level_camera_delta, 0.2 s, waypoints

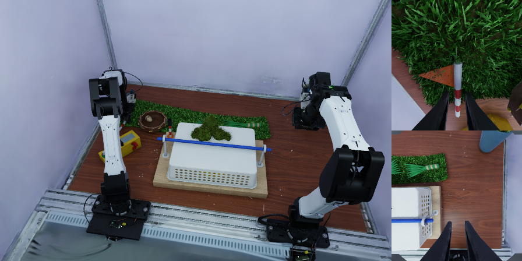R 384 657 684, 6 90 43, 99 0 -14, 26. L -323 862 931, 0 100 0, 96 0 -29, 30. Camera 882, 1 71 71, 100 -1 0

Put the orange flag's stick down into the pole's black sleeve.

R500500500500500500500 L500502499500500500470
